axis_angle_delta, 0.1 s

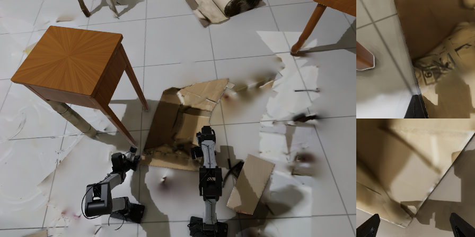R 372 -135 47, -8 18 -98, 38 -91 -20, 95. L 303 251 24, 70 -24 -67, -31 -95 2, 0. Camera 24 -176 1267, 42 17 -89, 20 -98 -9

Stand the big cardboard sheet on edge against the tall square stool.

right position: -0.8 0.4 -1.8; rotation: 0.32 0.88 0.36 2.8
left position: 0.2 -0.3 -0.6; rotation: -0.19 -0.82 -0.54 1.9
